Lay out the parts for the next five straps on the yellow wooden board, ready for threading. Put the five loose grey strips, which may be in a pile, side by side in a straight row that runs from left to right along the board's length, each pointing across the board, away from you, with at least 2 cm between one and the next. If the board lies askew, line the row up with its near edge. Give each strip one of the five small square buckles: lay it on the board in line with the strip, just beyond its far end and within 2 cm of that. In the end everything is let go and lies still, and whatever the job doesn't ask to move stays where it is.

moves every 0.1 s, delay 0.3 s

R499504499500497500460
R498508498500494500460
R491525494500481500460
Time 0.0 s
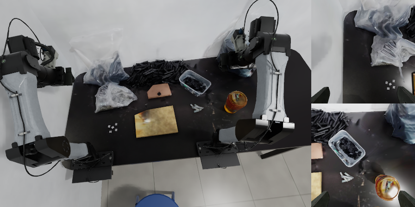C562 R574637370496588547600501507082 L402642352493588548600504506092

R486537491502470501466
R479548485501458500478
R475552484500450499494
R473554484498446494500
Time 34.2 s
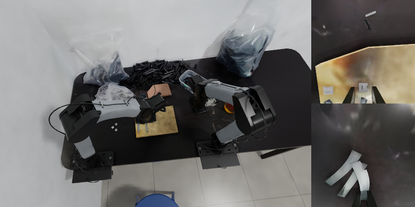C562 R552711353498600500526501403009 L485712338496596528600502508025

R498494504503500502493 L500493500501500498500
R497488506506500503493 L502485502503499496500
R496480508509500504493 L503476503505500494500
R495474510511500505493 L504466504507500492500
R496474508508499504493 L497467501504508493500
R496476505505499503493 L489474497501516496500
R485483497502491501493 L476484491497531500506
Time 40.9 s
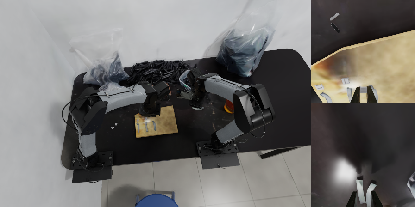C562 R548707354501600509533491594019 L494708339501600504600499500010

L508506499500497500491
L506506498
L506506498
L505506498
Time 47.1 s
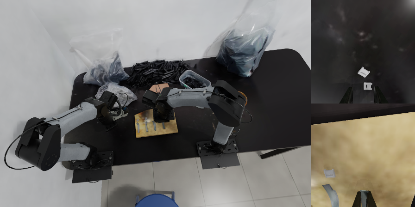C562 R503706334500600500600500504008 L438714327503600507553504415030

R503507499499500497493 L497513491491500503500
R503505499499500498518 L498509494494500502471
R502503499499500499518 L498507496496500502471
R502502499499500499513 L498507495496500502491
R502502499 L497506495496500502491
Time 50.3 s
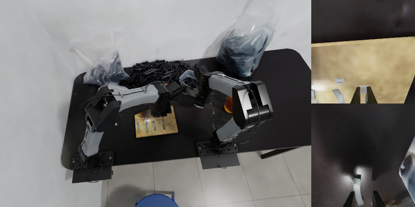C562 R555708358502600508551492586024 L505709340502600503600497508010

R501501497 L504504501
L502501502
L501499503
L500499502
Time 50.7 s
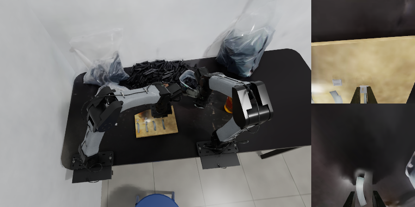C562 R556709357502600506550494586025 L506710339501600503600499507010

hold
hold
hold
hold
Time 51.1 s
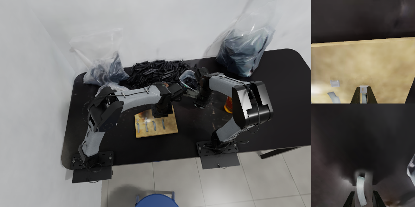C562 R556709357502600506550494586025 L506710340501600504600499508010

R500504498498500500500 L499503499
R501508496496500499500 L499506499499500501491
R502512494494500498500 L498508498498500502491
R502516492492500498500 L498510498498500502491
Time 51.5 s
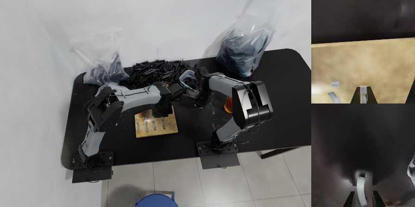C562 R555709357502600506550494586025 L506710340501600504600499508010

R502514493494500498476 L499506499499500501516
R502509495496500499476 L499502499499500500516
R501506497497500499492 L499502499499500501512
R501506497497500499492 L499502499
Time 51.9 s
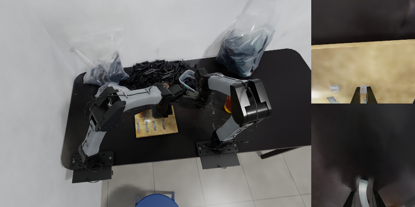C562 R556712355503600501550498586009 L506712339499600503600501508013

R501506497497500499492 L499502499
R501506497 L499502499
R500497501502500500493 L501492500501500498500
R499488505506500501493 L502483502503500496500
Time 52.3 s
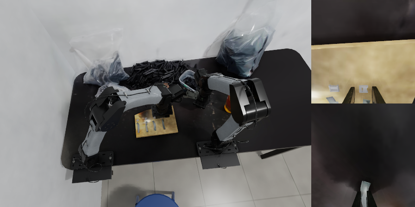C562 R556712355502600501550498586009 L506712340499600503600501508025

R497477508510500503493 L503472503504500494500
R496467512514501504493 L505462503506501491500
R486469501510508503493 L495460499505509492500
R477475488503515501493 L483464494504516494500
R460483473498529501493 L462477484501531499506
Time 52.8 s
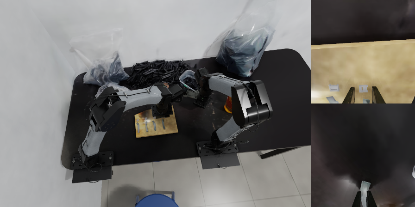C562 R555706357500600510551491586009 L507709340502600505600498507025

R448485468498542501493 L448488476500542502506
R440487465500552503493 L440491476500550502500
R438489464500559504493 L439490479501554501500
R440494463498561504493 L441490483501557499500
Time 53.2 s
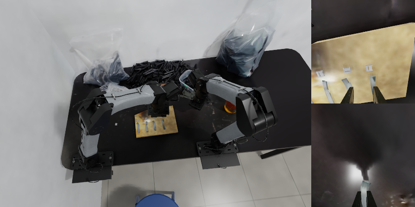C562 R540704346502600504566496575009 L495704334502600504598499479030

R440499462497562505493 L441492486502558499500
R453503471498552504493 L440495488502559500500
R465504480499542504493 L440496489503560500500
R478503494500529503493 L439502490504560500500
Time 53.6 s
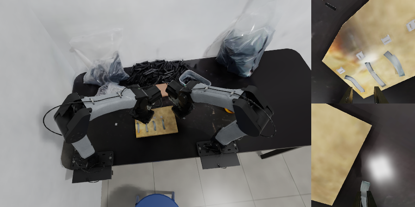C562 R523703336501600501591498542009 L477702329501600502579500439030

R486502499501518503493 L438507490505561500500
R490500503502510502493 L445514492505556500500
R493499502502505502493 L453519494504551500500
R495498501502503501493 L469522502503537500500
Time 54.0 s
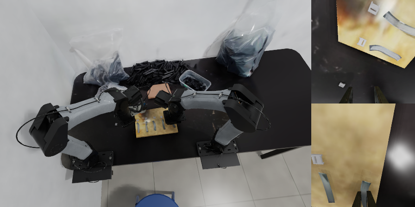C562 R515706332499600499599501510009 L456703326503600503537502407030

R496498501 L481524508501526500500
R497498500 L490520511500516500500
R497498500 L492519507498510500500
R497498501 L494512502499506500500
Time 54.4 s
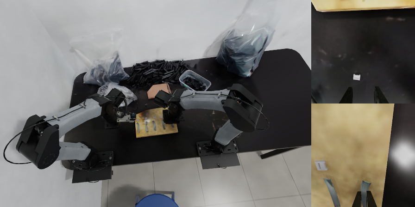C562 R515706332498600499600502507009 L444709329504600507500507400030

R498498502 L495507498499503499500
R498498503 L496504495
R498498503 L496504495
R498498503 L497504495
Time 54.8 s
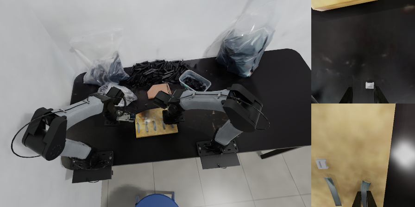C562 R514706332498600499600502506009 L443713332504600506492506400030

R498498502 L497504495
R498498502 L498502496
R498499501 L500500498
R499499501 L501499499
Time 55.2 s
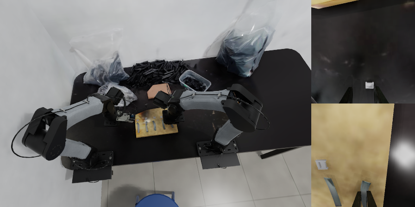C562 R514706332498600500600502506009 L442713332503600505492505400030

L502499499
L502498500
L501498501
hold
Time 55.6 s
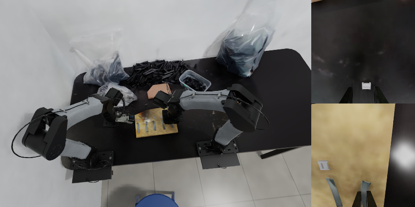C562 R514706332498600501600502506009 L442714331504600504492504400030

hold
hold
R500502500499500499493 L499503498498500501500
R501503499 L498507496496500502500
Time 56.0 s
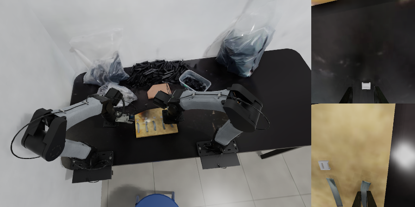C562 R514706332498600501600502506009 L442714331505600505492505400030

R502505499498500497493 L497511494494500503500
R504508498498500496493 L496514492492500504500
R503507498498500497518 L497511494494500503470
R503504498499500498518 L498507496496500502470
R503503498499500498513 L498507496497500502491
R503503498 L498507496497500502491
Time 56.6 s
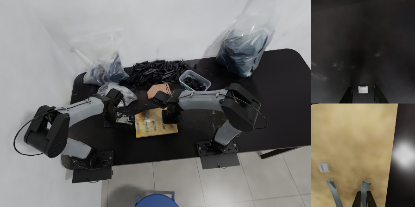C562 R514707332499600500600501506012 L442716330503600501492501400010

R503503498 L498507496497500502491
R503503498 L498507496496500502491
R500495500500500502500 L500499499501500500491
R498487501502500505500 L502490502505500498491
R496475502504499508500 L505480496509500496491
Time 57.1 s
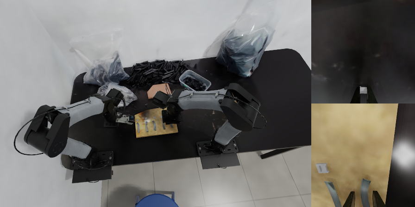C562 R514707332499600500600501506025 L442716330503600501492501400010

R495463504505499510500 L509471489512499495491
R509459506504498508500 L519474488507491498491
R522459508502496504500 L527479491501482500491
R546472511500493501540 L543488502497467502491
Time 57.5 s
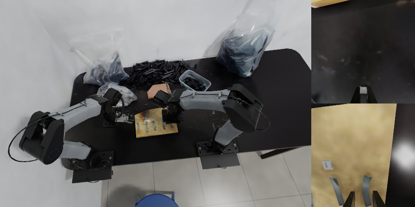C562 R513701333494600503600506506025 L444708329509599512491513401010

R559483514499490500540 L557490513497454501491
R571493512498486499524 L566495515497445501491
R576501506497482497506 L566497513497440501491
R576503505496479497500 L568497513498438500491
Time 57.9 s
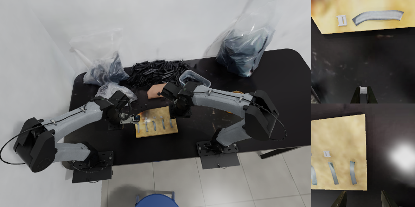C562 R529691338495600504600505506066 L459705327506599509515508401010

R575503505497478497500 L569497513498437500491
R568504503497477497500 L570498516498438499491
R561504502497476497500 L571500517498438498491
R540504498497479498500 L571503519498439497491
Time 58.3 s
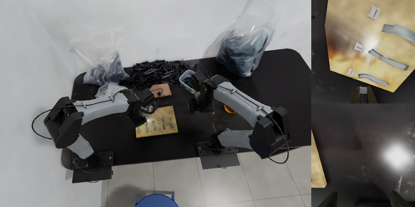C562 R556691341500600501599500512070 L483704331501600506565504424010

R523504495498482499500 L571506520498440497491
R509504494498487500500 L562510519498446497491
R504504494498492501500 L553513517499452498491
R502504494498495501500 L533514509499466499491
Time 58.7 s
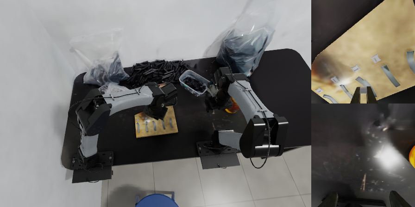C562 R569691342502600500597498525070 L504704337502600505594500465010

R501504493498497501500 L520515504500478500491
R500504493 L510513499500488502491
R500504493 L508511499500494502491
R500504494 L507509499501497501491
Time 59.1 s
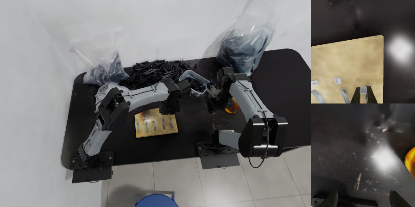C562 R570691342503600500595498531070 L516708341503600503600497504010

R500503495 L507508498
R500501497 L506507498
L504507497
L504507497
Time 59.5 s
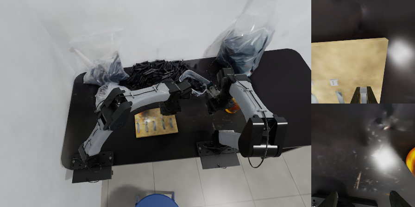C562 R570692341503600498595498532070 L517708342503600503600497508010

L504507497
L504507498
L502505501
L502501503
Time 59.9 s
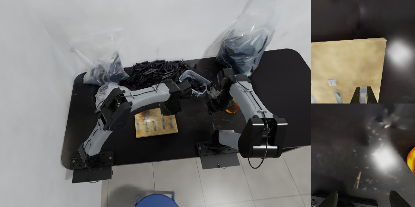C562 R570692340503600499595498532070 L518709341502600503600498508011

L501498504
L501498503
hold
hold
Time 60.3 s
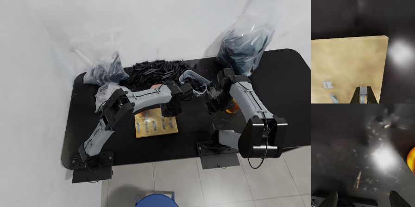C562 R570692340503600499595498532070 L519710341502600503600498508011

hold
hold
L499503499499500501491
L499505499
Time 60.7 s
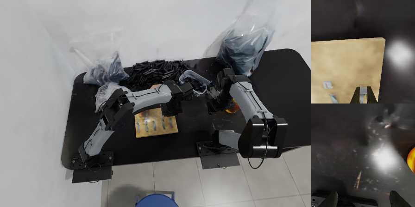C562 R570692340502600499595498532070 L519710341502600504600498508011

L498507498499500502491
L497508498498500502491
L498506498499500502516
L498503499499500501516
L499501499499500501512
L498502499
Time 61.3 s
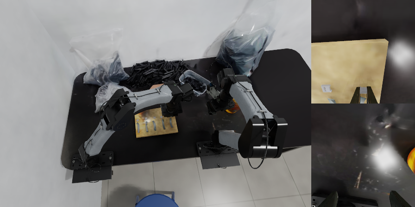C562 R570692340502600499595498532070 L518712341500600503600500508013

L498501498
L497501498
L500491499501500498500
L502480501502500496500
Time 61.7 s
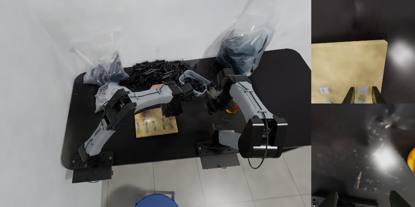C562 R570692340502600499595498532070 L519712341500600503600500508025

L502464501503500494500
L503447502505500492500
L493434498505500492500
L482427495505500492500
L459444487504500494540
L440466479502500497540
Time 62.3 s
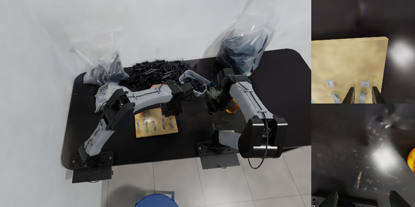C562 R570692340502600499595498532070 L517702340502600504600498508025

L424485475499501501524
L422492476499501502506
L423493475499501501500
L424493474
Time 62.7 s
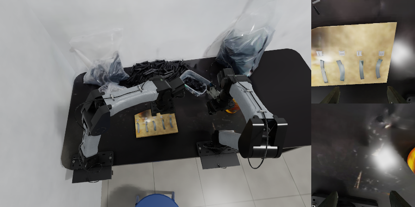C562 R570692340502600499595498532070 L501692334503600505600497509068

L424494475500502500500
L425496474
L427498473499503501500
L428499472499503502500
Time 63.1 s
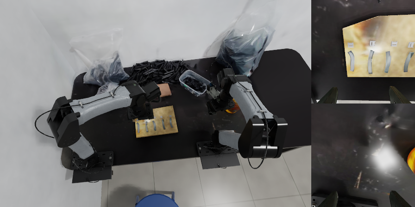C562 R570692340502600499595498532070 L475691326500600504599499510070

L447500479499504501500
L464502485500505501500
L480503492500505501500
L488504494499503501500
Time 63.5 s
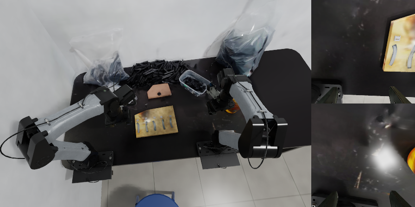C562 R570692340502600499595498532070 L453689319499600503599501512070

L492503495
L492503495
L493503494
L493503495
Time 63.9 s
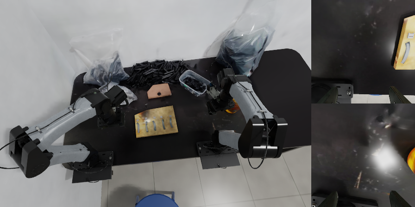C562 R570692340502600499595498532070 L450689319499600503600501509070

L495502496
L497501498
L498501498
hold
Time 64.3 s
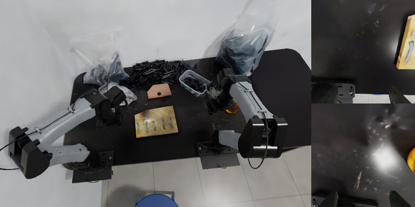C562 R570692340502600499595498532070 L448690318498600503600501508070

hold
hold
hold
L501500500500500500460
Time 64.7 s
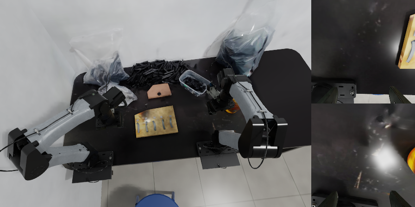C562 R570692340502600499595498532070 L448690318498600503600501508070

L502500501500500500460
L514500507500500499481
L526500512
L547499523501500499500
L567495534503500496500
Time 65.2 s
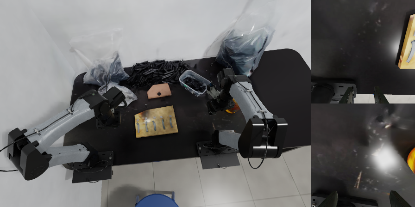C562 R570692340502600499595498532070 L448690318498600502600502508031

L577495539504498496500
L578497538503497496500
L579506537503497496500
L579514536503497496500
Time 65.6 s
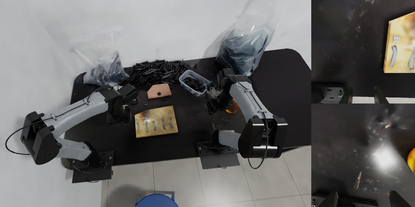C562 R570692340502600499595498532070 L467691327497600502600503505031

L568524530502498496500
L557531524502498497500
L537533514501498497500
L525533507
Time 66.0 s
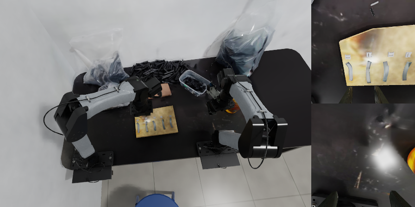C562 R570692340502600499595498532070 L488696336499600503600501505031

L514526501
L507524496
L505518494
L506513495
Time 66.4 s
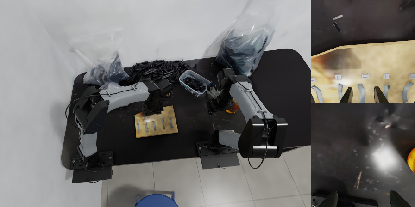C562 R570692340502600499595498532070 L496706341502600506600497507031

L507509496
L507509495
L507509495
L507509496
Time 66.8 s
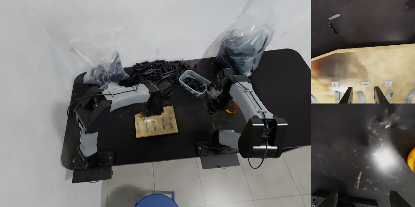C562 R570692340502600499595498532070 L496708341502600506600498507031

L505507496
L503504497
L503501499
hold
hold
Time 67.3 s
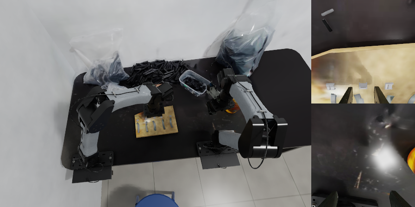C562 R570692340502600499595498532070 L497710340501600504600498507031

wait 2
L499505499499500502500
L498510499498500503500
L497514498497500504500
L496514498497500504500
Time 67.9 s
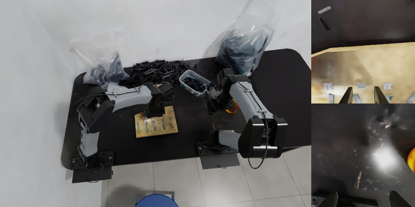C562 R570692340502600499595498532070 L497710340501600504600498507031

L497512499498500503470
L497512499498500503470
L498511499498500503491
L498511498498500503491
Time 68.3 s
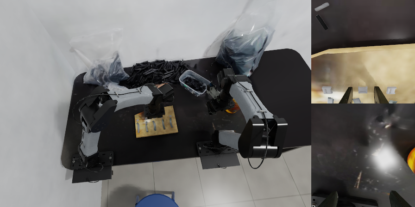C562 R570692340502600499595498532070 L497712339499600503600501507010

L498511498498500502491
L500499500500500500491
L502487502502500497491
L505474503504500494491
L507462505506500491491
L503460504505500493491
L498463501503500496491
L496476500501500499491
L496482501501499499491
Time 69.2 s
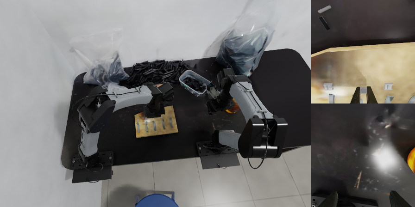C562 R570692340502600499595498532070 L498708340503600505600497507010

L499488504502499498491
L501493505503499497491
L501499504502500497491
L499505503
